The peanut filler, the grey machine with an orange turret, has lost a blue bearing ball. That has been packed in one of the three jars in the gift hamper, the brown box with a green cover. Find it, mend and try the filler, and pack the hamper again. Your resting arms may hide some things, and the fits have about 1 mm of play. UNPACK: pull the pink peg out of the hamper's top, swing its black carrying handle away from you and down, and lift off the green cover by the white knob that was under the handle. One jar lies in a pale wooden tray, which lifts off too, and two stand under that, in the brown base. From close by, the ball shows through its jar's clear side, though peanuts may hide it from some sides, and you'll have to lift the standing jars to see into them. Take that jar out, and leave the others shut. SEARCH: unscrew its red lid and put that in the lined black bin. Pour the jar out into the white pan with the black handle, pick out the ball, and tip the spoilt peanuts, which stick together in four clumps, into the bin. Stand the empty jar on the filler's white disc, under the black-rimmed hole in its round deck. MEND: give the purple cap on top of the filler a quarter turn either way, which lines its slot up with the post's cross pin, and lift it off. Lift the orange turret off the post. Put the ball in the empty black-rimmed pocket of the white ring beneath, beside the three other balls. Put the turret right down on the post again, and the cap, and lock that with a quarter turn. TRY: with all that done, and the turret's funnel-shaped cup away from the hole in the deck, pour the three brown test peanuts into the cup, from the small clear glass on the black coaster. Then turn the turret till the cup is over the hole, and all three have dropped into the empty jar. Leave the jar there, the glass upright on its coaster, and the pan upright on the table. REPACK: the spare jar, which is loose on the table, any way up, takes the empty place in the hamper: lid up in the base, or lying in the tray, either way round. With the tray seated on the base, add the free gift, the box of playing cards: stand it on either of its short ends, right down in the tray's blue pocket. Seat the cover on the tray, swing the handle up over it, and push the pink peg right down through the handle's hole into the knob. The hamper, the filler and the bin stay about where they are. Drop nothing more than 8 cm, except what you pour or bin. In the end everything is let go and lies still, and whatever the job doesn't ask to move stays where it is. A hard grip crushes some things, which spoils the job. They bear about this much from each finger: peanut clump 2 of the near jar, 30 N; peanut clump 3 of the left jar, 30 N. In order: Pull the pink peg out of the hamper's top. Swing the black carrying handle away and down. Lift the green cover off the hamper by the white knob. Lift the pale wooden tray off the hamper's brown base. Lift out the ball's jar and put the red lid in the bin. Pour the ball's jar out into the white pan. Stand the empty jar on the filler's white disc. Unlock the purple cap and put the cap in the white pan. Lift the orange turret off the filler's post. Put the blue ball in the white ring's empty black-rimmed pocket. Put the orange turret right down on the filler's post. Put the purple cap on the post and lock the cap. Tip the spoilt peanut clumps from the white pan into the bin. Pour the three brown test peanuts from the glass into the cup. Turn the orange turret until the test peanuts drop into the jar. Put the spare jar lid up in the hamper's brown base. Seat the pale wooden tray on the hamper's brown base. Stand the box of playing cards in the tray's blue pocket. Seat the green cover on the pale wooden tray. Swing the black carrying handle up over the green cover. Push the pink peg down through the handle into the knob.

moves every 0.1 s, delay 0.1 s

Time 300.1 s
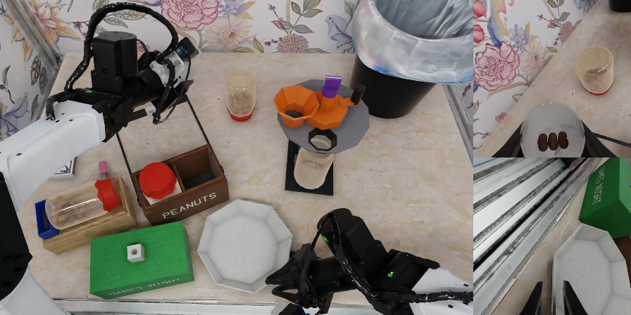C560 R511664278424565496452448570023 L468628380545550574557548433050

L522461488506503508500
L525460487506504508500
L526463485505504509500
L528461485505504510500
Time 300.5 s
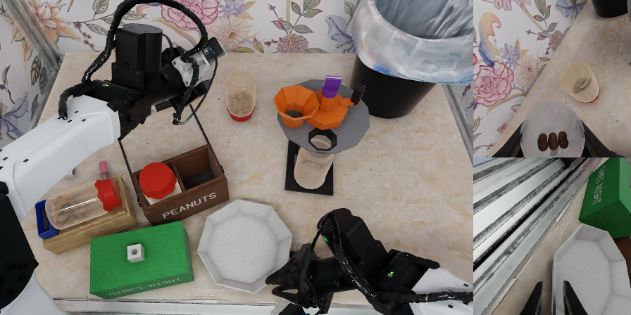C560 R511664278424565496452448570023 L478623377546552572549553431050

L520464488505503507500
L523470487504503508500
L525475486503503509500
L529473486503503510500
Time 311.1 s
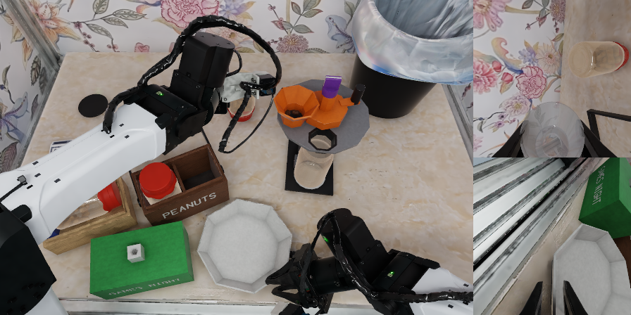C560 R511664278424565496452448570023 L484619373510550586502586449050

L468496507503498477500
L468495506504498477500
L469494506504498477500
L469495505504498477500
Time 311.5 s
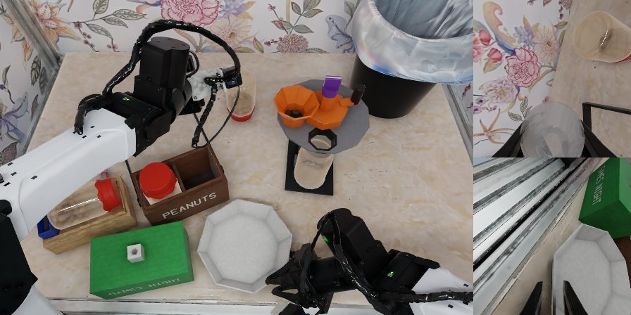C560 R511664278424565496452448570023 L470624376512551585521583448050

L468495506504498477500
L468495505504498478500
L469496505504498478500
L470496506504498479500
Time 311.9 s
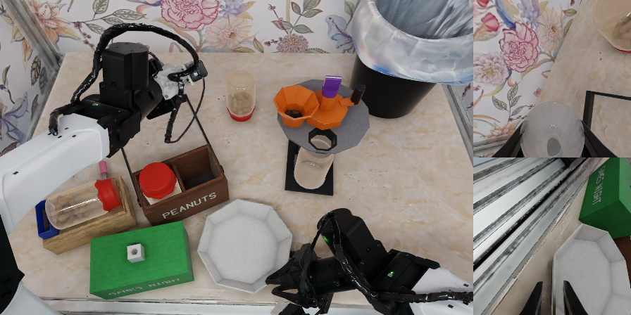C560 R511664278424565496452448570023 L454630379515550585542575449050

L470497506505498479500
L470498507505499479500
L470502508504499479500
L471505509503499480500
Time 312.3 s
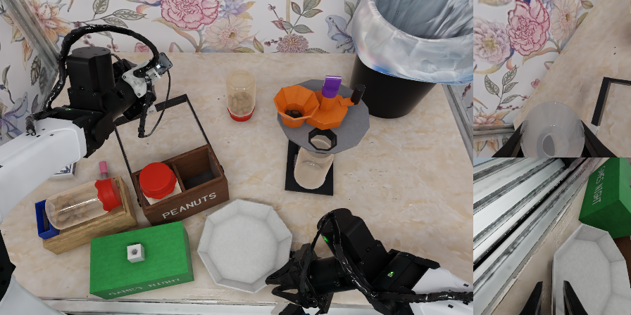C560 R511664278424565496452448570023 L441632382517547586559565453050

L472511511502499480500
L472519511500500480500
L473523511499500480500
L473523511500500480500
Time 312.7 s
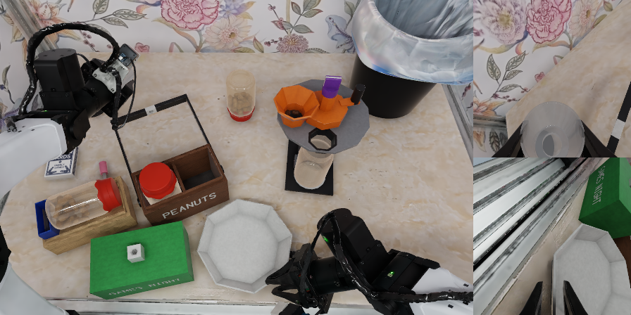C560 R511664278424565496452448570023 L428636386520545587573553456050

L474520512501500480500
L474516513502500481500
L474514515503499481500
L474510518504499481500
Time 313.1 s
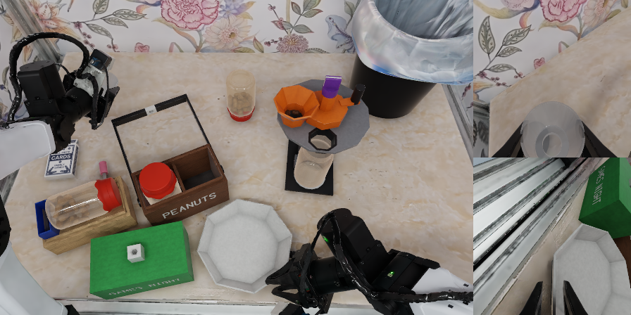C560 R511664278424565496452448570023 L416647389523545586584536459050

L474507519505499482500
L474508519506499482500
L474511518505498482500
L478512517505499483500
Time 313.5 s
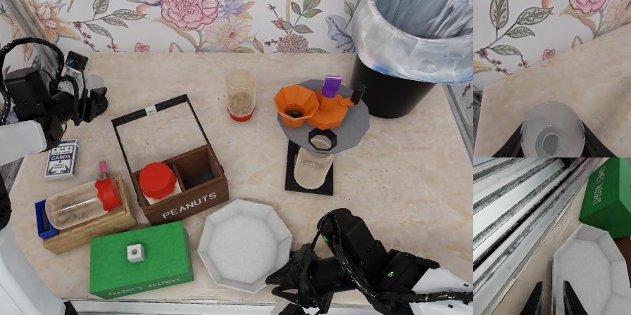C560 R511664278424565496452448570023 L405654394524541588592520465050

L481514515505499484500
L484512514506500485500
L490506511506501489500
L494506509506501491500
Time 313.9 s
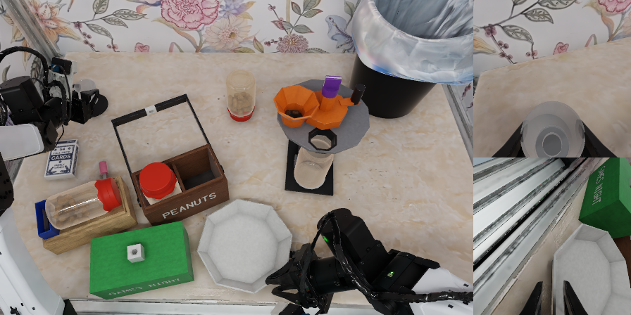C560 R511664278424565496452448570023 L398662398525538589595506470050

L497504508506501493500
L499501507506502495500
L500504505505502496500
L500504503505502498500
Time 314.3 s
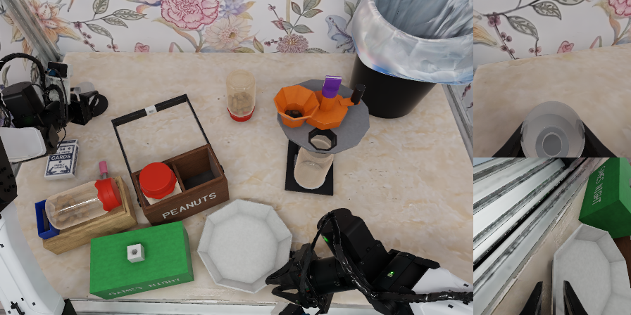C560 R511664278424565496452448570023 L397665399526535590596500472050

L501504503505502499500
L501502503504503500500
L502503502504503500500
L502503502504503500500
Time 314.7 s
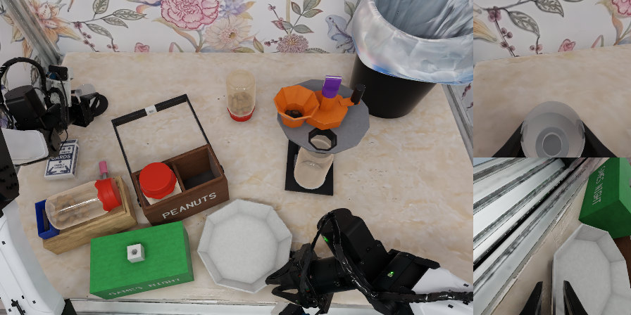C560 R511664278424565496452448570023 L396667400526534590596499472050

L501505502504503500500
L501505501503503500500
L501504501503503500500
L501501501503502501500
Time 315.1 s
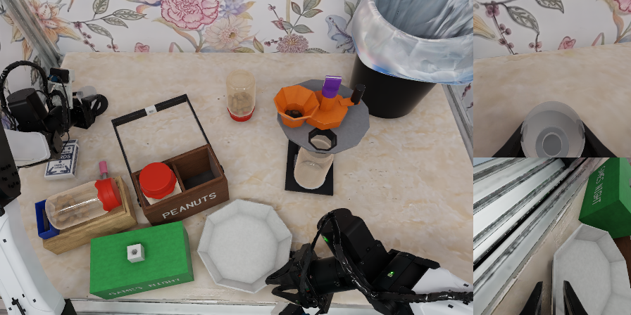C560 R511664278424565496452448570023 L396669400527534590596499472050

L502501501503502501500
L502501501503502501500
L502501501503502501500
L502501501503502500500
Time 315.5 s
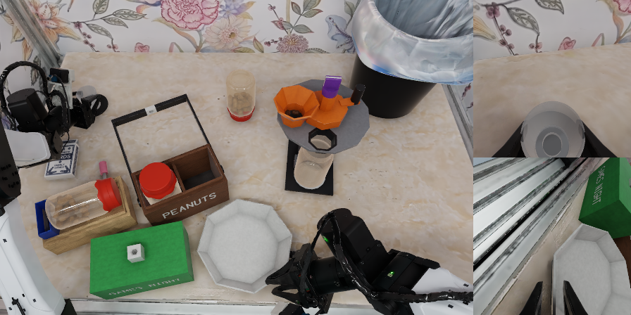C560 R511664278424565496452448570023 L396669400527533590596499472050

L502501500502502500500
L502501500502502500500
L502501500
hold
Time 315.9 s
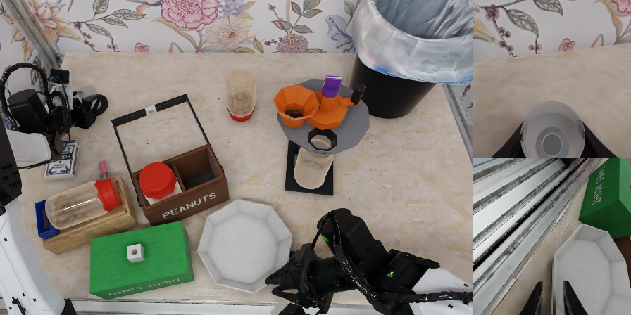C560 R511664278424565496452448570023 L397669400528531591596500471050

hold
hold
hold
hold
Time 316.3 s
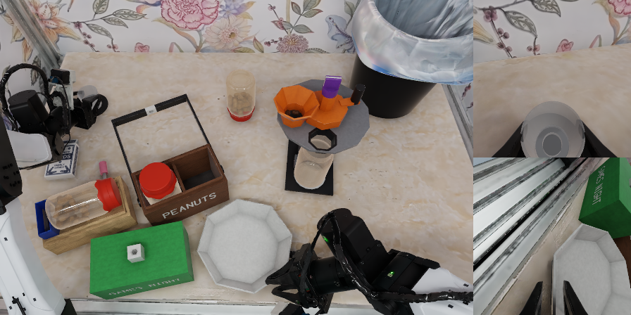C560 R511664278424565496452448570023 L397669400528531591595500470050

R501495503499502500500 L500501499499500500520
R501490506499505500500 L499501499499500500520
R502480512498510500500 L499501499499500500513
R502470518498515501500
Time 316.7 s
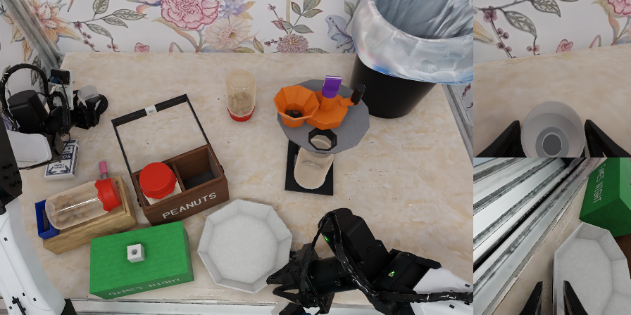C560 R512663279424565497453449572023 L397669400529531591595500470070

R504466524497522502500 L499498494
R506468525495526502500 L498494489
R507473525493528502540 L495489479
R506475527493529502540 L494482471
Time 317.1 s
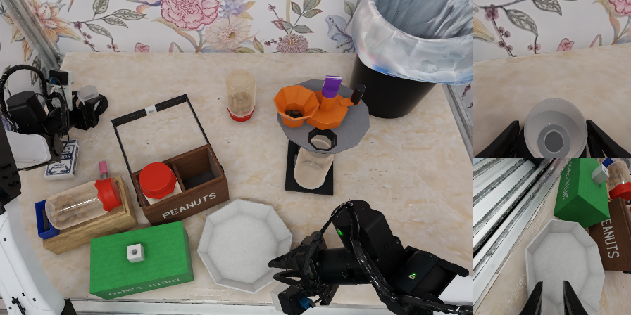C560 R512653284422562510468448579033 L396670399529532590595499470070

R504475529493530503540 L494473473
R503475529493531504531 L496467478503501502500
R502475530494531505522 L500474487503502502500
R502474530495531505507 L504485491
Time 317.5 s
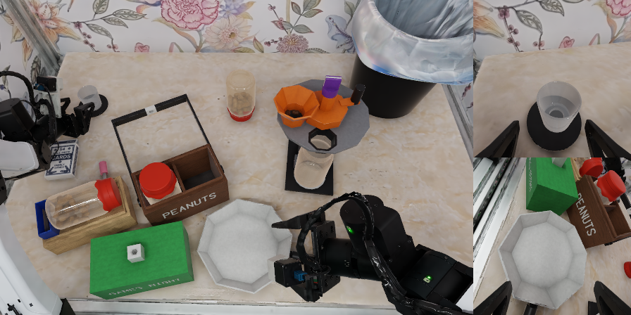C560 R513647291425561526493453588090 L393666392528532591596498471070

R501474531495531506500 L505491494
R501473532496531506500 L505493495
R501474534496532507500 L504493495
R501475534496532507500 L504492495
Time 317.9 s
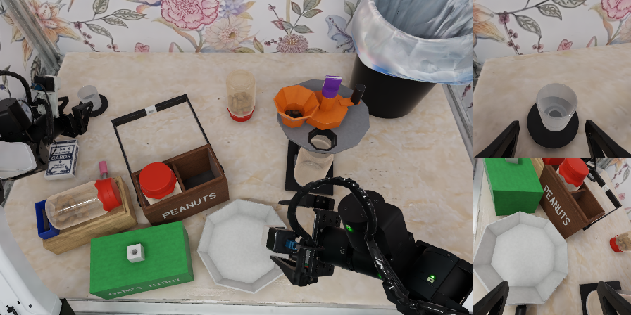C560 R513641299432560542518459589093 L393665391529531591596499470070

R501476535496532507500 L503492496
R501475535496531507500 L502492498
R501475535497531508500 L501495500
R502475534497531508500
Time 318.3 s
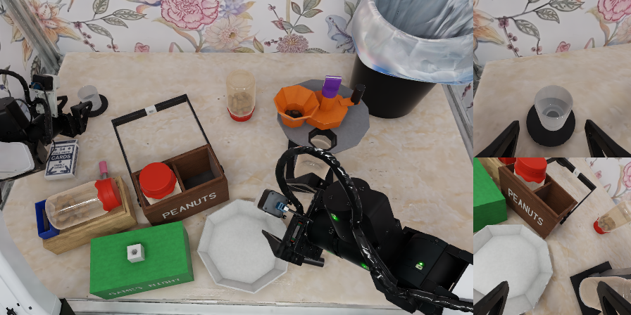C560 R512635309444560557547466582093 L393662390529531591595500470070

R502476532497532508500 L501503499
R503477532497532508500 L501503500
R504477531498532508500 L501502500
R506479530498532507500
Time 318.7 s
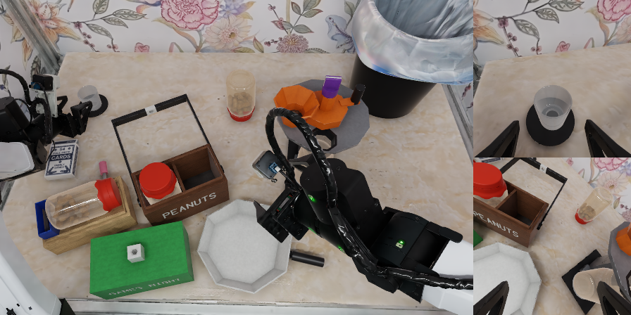C560 R511630319458561567569474567093 L394662390529531590595499470070

R506479528498532507500
R506479527498531507500
R507480525499531507500
R509481524499532507500
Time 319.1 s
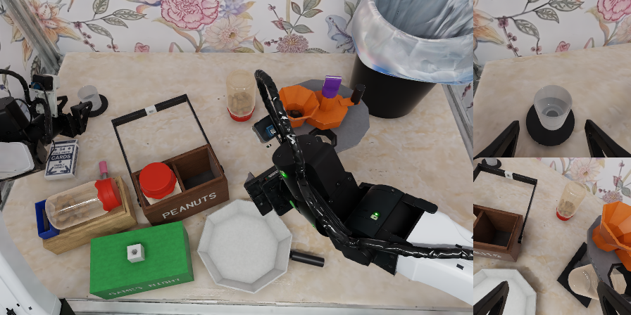C560 R511625327474562574586481547093 L394662390529531590595499470070

R509483522499532506500
R510483521499532506500
R511484519499532505500
R512485518500532505500
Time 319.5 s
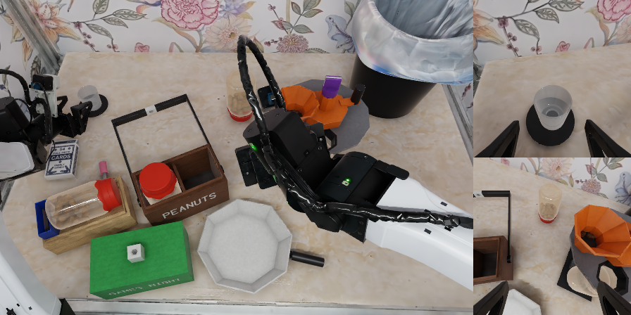C560 R512621335490564576597489522093 L394662390529531590595499470070

R514486517500532504500
R515487515500532503500
R517488515501532502500
R519489514501532502500
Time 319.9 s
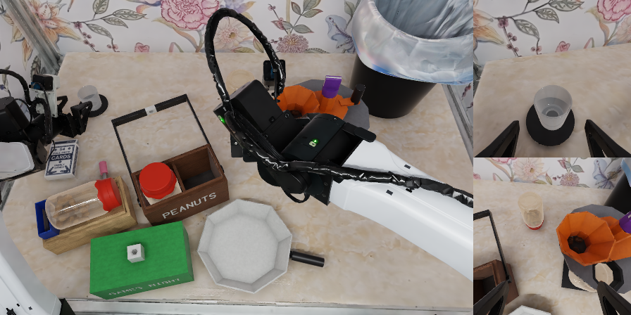C560 R511617341506566574600496495093 L394662390529531590595499470070

R521492514502532501500
R523494513502530500500
R523496510502525498500
R523497508502521496500
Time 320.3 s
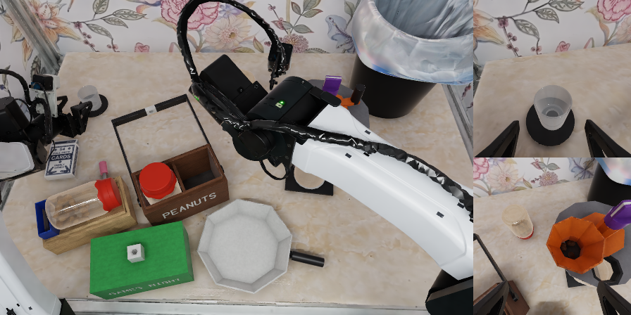C560 R512616345520568570596501473093 L394662390529531590595499470070

R521497506503518496500
R519496508504516496500
R518497508504514495500
R516497509504513495500
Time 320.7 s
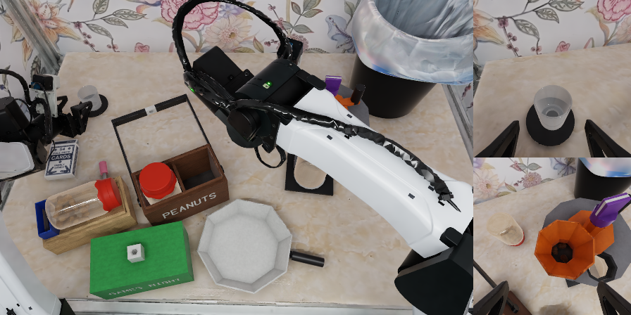C560 R516617347530569566590502457093 L394662390529531590595499470070

R515498509504512495500
R514497507504509495500
R513496504504507494500
R512494503504505494500
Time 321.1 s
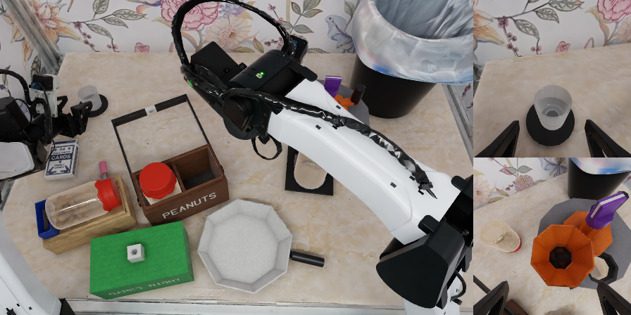C560 R517617349534570563587503450093 L394662390529531590595499470070

R510494503504504494500
R509495504504503494500
R508495504504503494500
R507495504503502495500
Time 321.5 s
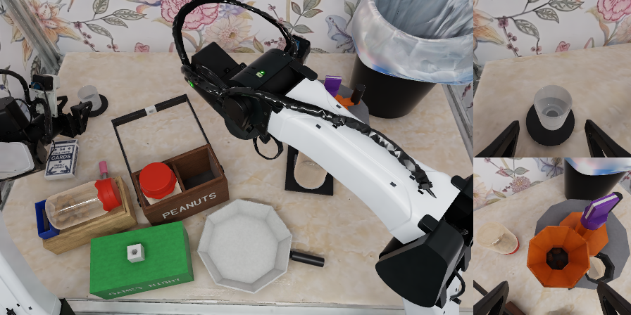C560 R518617349536569563586502449093 L394662390529531590595499470070

R506496503503501496500
R504497502502501497500
R502498501
hold
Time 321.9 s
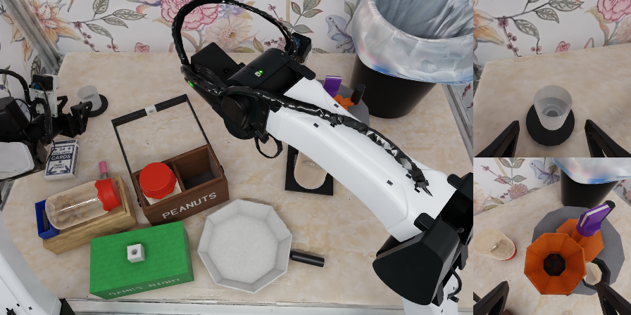C560 R519616350539566564585500448093 L394662390529531590595499470070

hold
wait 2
R501503502
R502506505
R506511510
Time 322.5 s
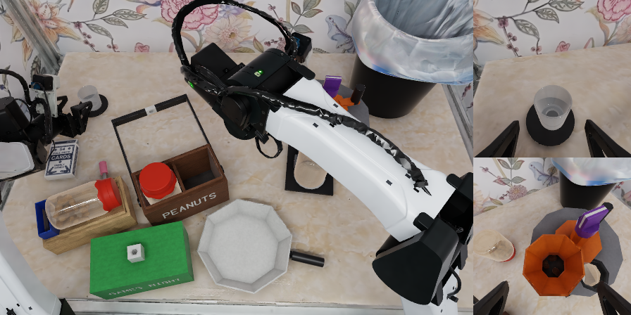C560 R520616350540565565585500447093 L394662390529531590595499470070

R510516514
R511517516
R509512517
R504505512501498504500
